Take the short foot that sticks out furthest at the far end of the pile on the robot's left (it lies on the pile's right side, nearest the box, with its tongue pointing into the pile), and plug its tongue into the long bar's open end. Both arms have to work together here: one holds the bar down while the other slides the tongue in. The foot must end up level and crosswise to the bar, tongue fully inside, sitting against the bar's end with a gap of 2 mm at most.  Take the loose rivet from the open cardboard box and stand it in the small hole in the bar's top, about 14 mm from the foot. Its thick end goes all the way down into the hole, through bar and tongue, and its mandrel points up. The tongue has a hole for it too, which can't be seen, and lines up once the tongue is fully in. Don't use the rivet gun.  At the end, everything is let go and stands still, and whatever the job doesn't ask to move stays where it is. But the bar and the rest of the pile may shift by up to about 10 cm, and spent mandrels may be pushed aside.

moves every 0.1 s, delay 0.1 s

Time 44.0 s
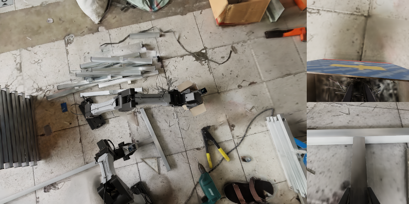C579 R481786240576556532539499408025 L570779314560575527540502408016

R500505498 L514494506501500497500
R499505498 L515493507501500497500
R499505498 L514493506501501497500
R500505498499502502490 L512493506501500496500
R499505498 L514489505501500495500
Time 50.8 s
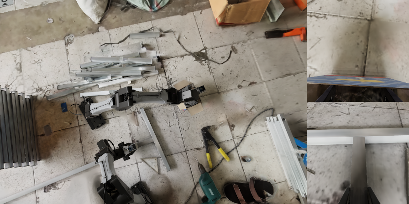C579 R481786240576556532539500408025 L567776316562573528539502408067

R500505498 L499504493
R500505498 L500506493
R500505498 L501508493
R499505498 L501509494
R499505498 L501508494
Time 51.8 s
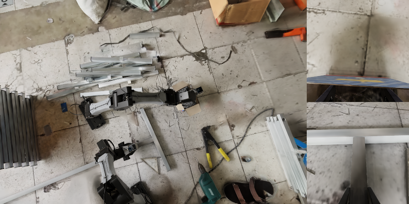C579 R481786240576556532539500408025 L565779315563573527538502408067

R499505498 L501505495
R499505498 L501505495
R499505498 L501504496
R500505498 L501504498
R500505498 L500504501
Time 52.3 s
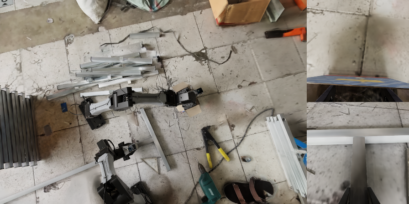C579 R481786240576556532539500408025 L566779314564572527538501408067

R499505498 L500504503
R499505498 L500504503
R499505498 L500505502
R500505498 L500505501
R499505498 L500504501
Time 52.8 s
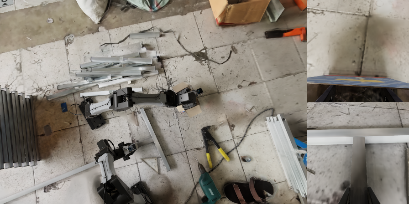C579 R481786240576556532539500408025 L566779314564572528539502408067

R500505498 L500505500
R499505498 L500505500
R499505498 L500504500
R499505498 L500504500
R500505498 L500504500
R500505498 L500505499
R500505498 L500505500
R499505498 L500506500
R499505498 L500508500
R499505498 L500509499
R500505498 L499511499
R500505498 L499512500
R499505498 L498513500
R499505498 L497514500499500502460
R499505498 L497513500499500502460
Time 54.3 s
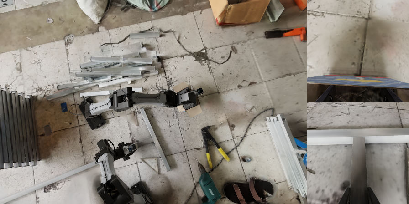C579 R481786240576556532539500408025 L567778314565570528539501408058

R500505498 L494516499499500504467
R500505498 L491519498499500506488
R500505498 L491519498499500506494
R499505498 L491519499499500507500
R499505498 L491518499499500507500
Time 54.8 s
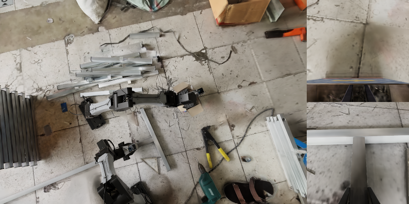C579 R481786240576556532539500408025 L568777313567568528539500408017

R499505498 L492517499499500506500
R500505498 L493516499500500506500
R500505498 L494514499500500505500
R499505498 L495510499500500504500
R499505498 L496507500500500503500
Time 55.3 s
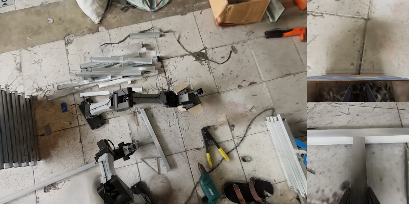C579 R481786240576556532539500408025 L567779313566570528539500408017

R499505498 L494500499
R500505498 L492493498
R500505498 L490483497
R499505498 L487473497500501503500
R499505498 L485464496500501503500
R499505498 L485454496499501502500
R500505498 L487451493497502503500
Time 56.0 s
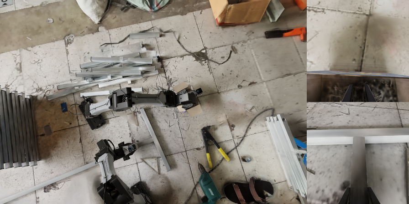C579 R481786240576556532539500408025 L564778313562573528540502408017

R500505498 L490451491494503504500
R499505498 L493454489491504505500
R499505498 L492461488489505506500
R499505498 L491475488489504507500
R500505498 L488492488489504510500
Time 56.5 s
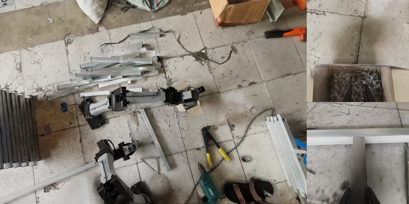C579 R481786240576556532539500408025 L562765310558579521537498407017

R500505498 L487504490488504513500
R499505498 L488506492489504512500
R499505498 L488502494490503510500
R499505498 L488498495491503508500
R500505498 L492495496494502505500
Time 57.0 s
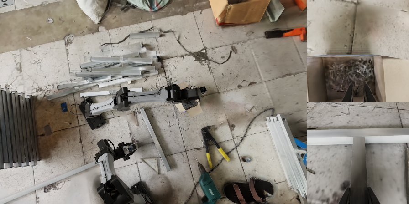C579 R481786240576556532539500408025 L560765307548587511534493406017

R500505498 L495495497495501503500
R499505498 L496497499497501502500
R499505498 L498496499
R499505498 L499495500
R500505498 L501494501
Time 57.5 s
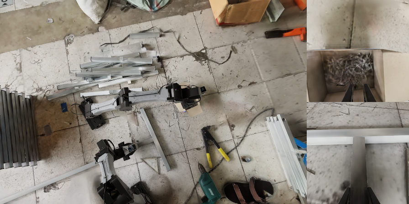C579 R481786240576556532539500408025 L558765306544590507534491406017

R499505499 L502494502
R499505498 L502495501
R499505498 L502496500
R499505498
R500505498
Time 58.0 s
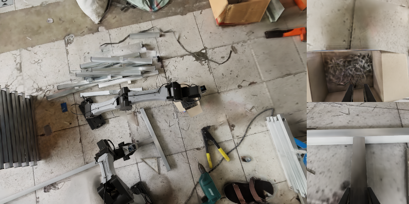C579 R481786240576556532539500408025 L558763306545589506534490406017

R500505498
R500505498
R499505498 L499500499501503500540
R499505498 L497499498502506500540
R499505498 L494497497504513501540
R499505498 L492491496506518500538
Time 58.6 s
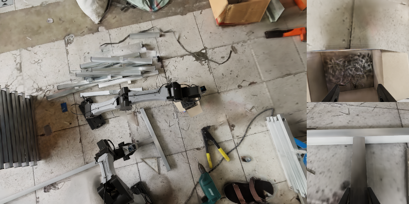C579 R481786240576556532539500408025 L558764306544589506532490406056

R499505498 L492479495508523498528
R500505498 L491472495509526497510
R500505498 L491466495510528496500
R499505498 L488467495510529497500
R499505498 L485472495510529498500
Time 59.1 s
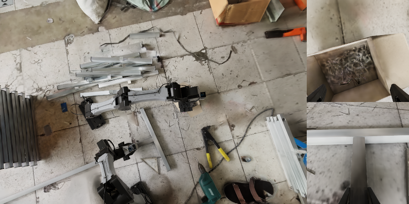C579 R481786240576556532539500408025 L555766304542591501505499400094

R499505498 L484477495509529500500
R500505498 L484480495509529500500
R500505498 L485481494509529500500
R500505498 L485480494509529500500
R499505498 L484479494509529500500
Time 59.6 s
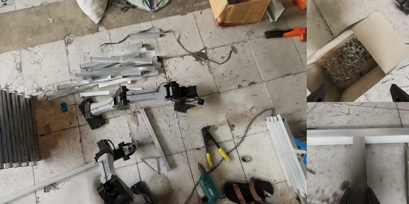C579 R481786240576556532539500408025 L551765302538593496471508405094

R499505498 L484478493509529500500
R499505498 L485477493509529500500
R499505498 L486476493508530499500
R500505498 L486477492508530499500
R499505498 L485483491508530501500
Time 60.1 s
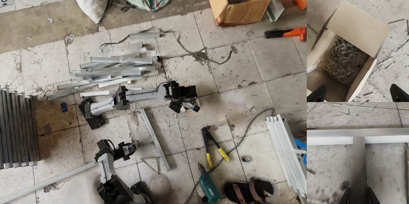C579 R481786240576556532539500408025 L547764301532594494441515420094

R499505498 L484485490508530502500
R499505498 L485486490508530502500
R500505498 L484493490508529503500
R500505498 L484505491506525506500
R499505498 L486512491504521507500
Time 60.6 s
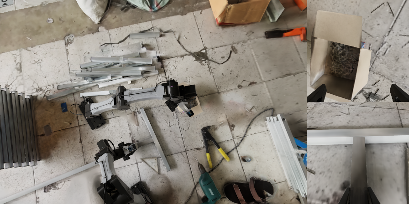C579 R481786240576556532539500408025 L544760300529595493419521445094

R499505498 L489521491501515508500
R499505498 L491529492499510509500
R499505498 L493532492497507509500
R500505498 L492531492496505509500
R500505498 L492524492496503508500
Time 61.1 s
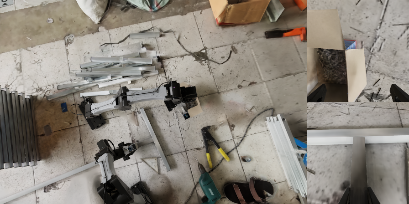C579 R481786240576556532539500408025 L542767300521597492411516457094

R499505498 L492521492496503507500
R499505498 L492519492496502507500
R499505498 L492516492496502506500
R500505498 L492515492496502506500
R500505498 L492513493496502505500
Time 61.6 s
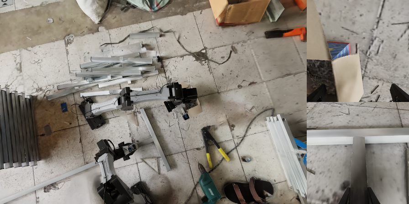C579 R481786240576556532539500408025 L541774299516598489410510458094

R499505498 L492514493496502506500
R499505498 L492514493496502506500
R499505498 L492514493497502505500
R500505498 L492510494497502505500
R500505498 L493506494497502503500
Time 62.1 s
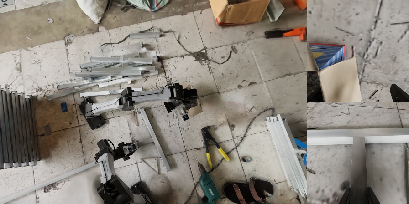C579 R481786240576556532539500408025 L540778298512599488409506458094

R499505498 L495502495497502502500
R499505498 L495502495497501502500
R499505498 L495501495498501502500
R500505498 L495501495498501502500
R499505498 L495501495498501502500
R499505498 L495501495498501502500
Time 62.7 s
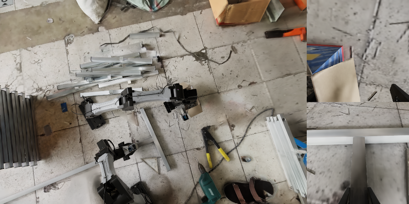C579 R481786240576556532539500408025 L540779298511599487409505459094

R499505498 L496501496
R500505498 L497499497
R500505498 L498498498
R500505498 L499498499
R499505498
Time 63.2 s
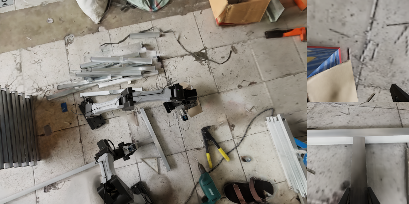C579 R481786240576556532539500408025 L539780297510598485409503459094

R499505498 L500498500
R499505498 L500498500
R499505498 L500498500
R500505498 L501498501
R500505498 L501496501
R500505498 L502496501
R499505498 L502496500
R499505498 L502496500
R499505498 L502496500
R499505498 L502496501
R499505498 L502496501
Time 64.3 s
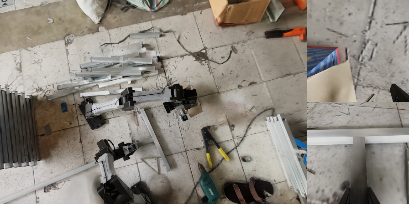C579 R481786240576556532539500408025 L539780297509598485409502459094

R500505498 L501498500
R500505498
R499505498
R499505498
R499505498 L498502500
R500505498 L498503499499500502500
R499505498 L497505498
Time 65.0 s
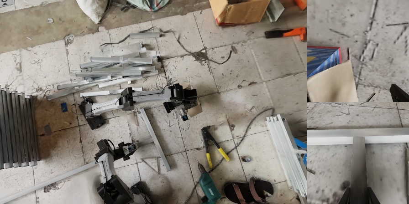C579 R481786240576556532539500408025 L539779297510598485409503459094

R499505498 L498506497499500502500
R499505498 L497513497499500503500
R500505498 L496514497499500504500
R500505498 L496515498499500503500
R499505498 L497515499
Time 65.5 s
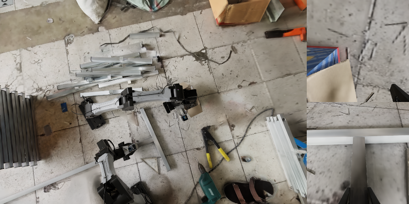C579 R481786240576556532539500408025 L539779297509598485409503459094

R499505498 L498515499
R499505498 L503508499
R500505498 L507504500
R500505498 L509504500500500498500
R499505498 L511505500500500497500
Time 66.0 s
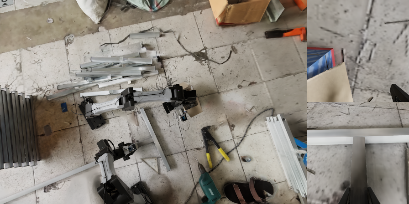C579 R481786240576556532539500408025 L539782297508599485409502459094

R499505498 L509514500501500499500
R499505498 L508520500501500501500
R499505498 L510520501501500500500
R500505498 L511521501501500500500
R500505499 L508521501502500500500
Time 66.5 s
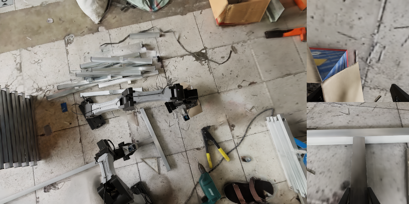C579 R481786240576556532539500408025 L543779298514598486409507459094

R499505498 L510521501
R499505498 L510521501503500499500
R499505498 L511522501503500499500
R500505498 L508523501503500500500
R499505498 L511516502503500498500
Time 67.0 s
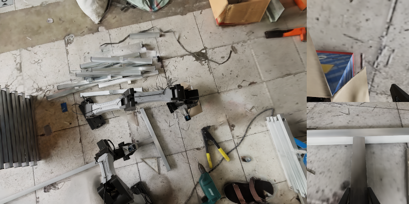C579 R481786240576556532539500408025 L546781298517598487409511459094

R499505498 L512516502504499497500
R499505498 L510512502504499498500
R500505498 L507507501504499498500
R500505498 L504497501503500497500
R499505498 L503489501503499496500
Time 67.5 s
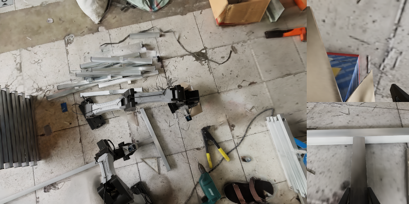C579 R481786240576556532539500408025 L548782298520597489409514460094

R499505498 L502475501504499495500
R499505498 L504459501505499491500
R500505498 L503452501505499490460
R500505498 L501450500505499490460
R499505498 L500456501504498491460
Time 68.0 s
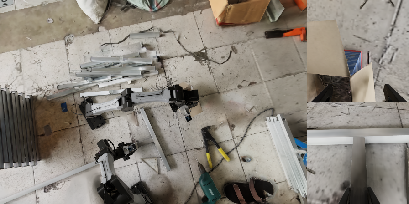C579 R481786240576556532539500408025 L548773298526596492410521461065

R499505498 L498465501503496494471
R499505498 L499479502499490497481
R500505498 L501488503496484498495
R499505498 L505492503492479498500
R499505498 L507494504490476498500
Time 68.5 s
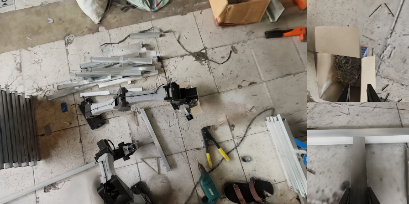C579 R481786240576556532539500408025 L548762298533594493415526454027

R499505498 L508494504488473497500
R500505498 L509497503486473497500
R500505498 L510500504485472497500
R499505498 L512497506485471496500
R499505498 L513492507485471495500
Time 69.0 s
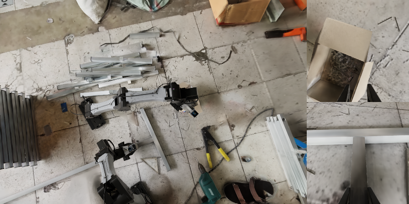C579 R481786240576556532539500408025 L549763298533594491431518429027

R499505498 L514490507485471494500
R500505498 L514491507485471495500
R500505498 L514493507485471496500
R499505498 L516495507485471496500
R499505498 L517497508485471496500
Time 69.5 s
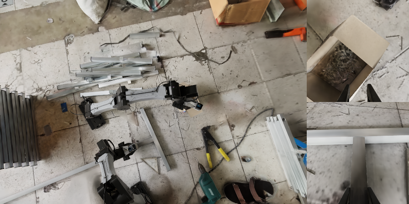C579 R481786240576556532539500408025 L551763299538592488458505409026

R499505498 L518499508485471497500
R499505499 L518502509485471497500
R500505498 L518505509485471498500
R499505498 L518510508486471499500
R499505498 L515511508489478500500
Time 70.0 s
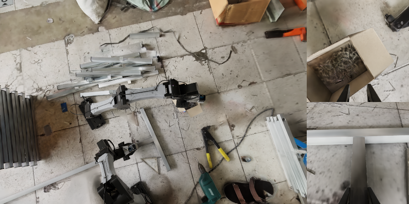C579 R481786240576556532539500408025 L554760300543589486489490401026

R499505498 L515514508489478500500
R500505498 L516516509488477500500
R500505498 L514518509491481500500
R499505498 L513520509492484501500
R499505498 L512521508493486501500
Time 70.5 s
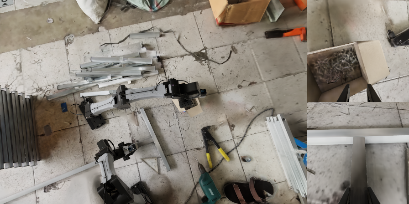C579 R481786240576556532539500408025 L556759300547587486510479403026

R499505498 L511520508495489501500
R500505498 L511519508497492501500
R500505498 L510520508498494501500
R500505498 L509519508499495501500
R499505498 L507518508499496501500
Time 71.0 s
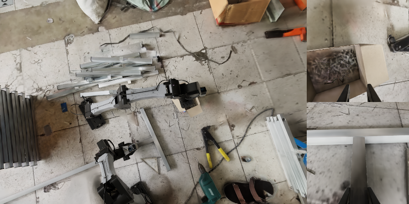C579 R481786240576556532539500408025 L557760301547587486520474406026

R499505498 L507517508499497501500
R499505498 L507516507
R499505498 L505511505
R499505498 L504502501
R499505498 L503495499
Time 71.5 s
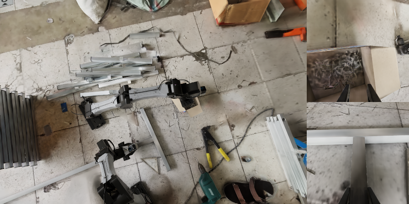C579 R481786240576556532539500408025 L558766303546588486524473407026

R500505498 L502494499
R500505498 L501495499
R500505498 L500496499
R499505498
R499505498 L498500499
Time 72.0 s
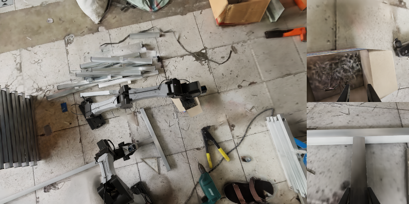C579 R481786240576556532539500408025 L559765303548587487523473407026

R499505498 L498500499
R499505498 L498500499
R499505498 L498501499
R500505498 L498501499
R500505498 L498501499
R500505498
R499505498 L500498499
R499505498 L500496500
R499505498 L500496500
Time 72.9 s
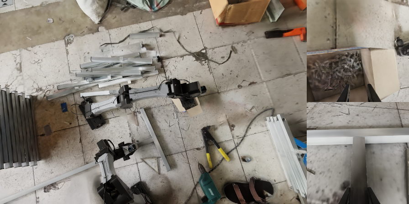C579 R481786240576556532539500408025 L559766303546588486524473407026

R499505498 L500496500
R499505498 L499495499502503499540
R500505498 L498494499503505498540
R500505498 L494491499507512498540
R499505498 L491488498510518498529
R499505498 L490480497512523496519
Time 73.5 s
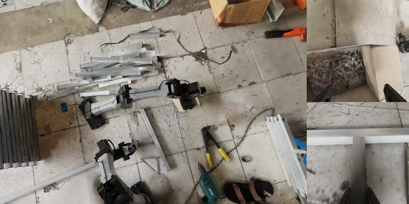C579 R481786240576556532539500408025 L558767303545588486519476405082

R499505498 L487478497513526496505
R500505498 L486478496514527497500
R500505498 L485482496514528498500
R499505498 L484488495514528499500
R499505498 L484489496514529500500
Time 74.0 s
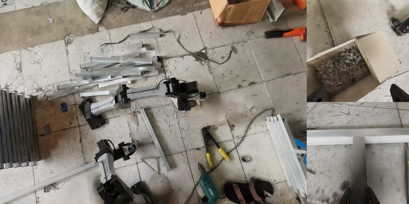C579 R481786240576556532539500408025 L555763302543589486489489401094

R499505498 L484489495514529500500
R500505498 L484490494514529501500
R499505498 L485492494514529501500
R499505498 L485492494514529501500
R499505498 L484497495514529502500
